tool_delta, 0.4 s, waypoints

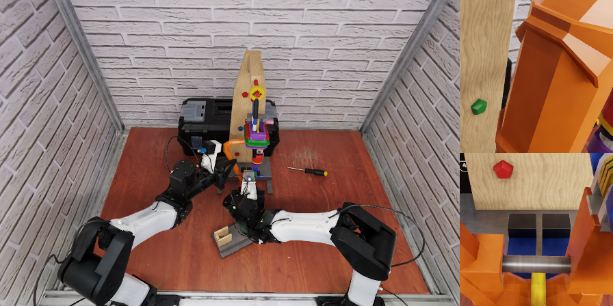R 69 771 463, 2 41 91, 100 -2 -2, 59. L 11 649 492, 74 7 67, 67 -22 -71, 16. Camera 887, 1 78 63, 100 -1 0

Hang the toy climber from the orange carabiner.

R502498499501501501459 L500500500500500500485
